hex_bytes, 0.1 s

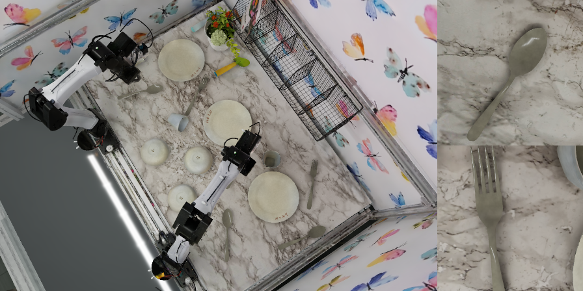R 91 1330 250, 18 98 10, 79 -9 -60, 33. L -327 1257 581, 17 97 17, 71 0 -70, 42. Camera 1445, 0 97 23, 100 0 0

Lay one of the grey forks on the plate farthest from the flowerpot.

7EB7FA80081E7F57DCA7680080080080080080087C
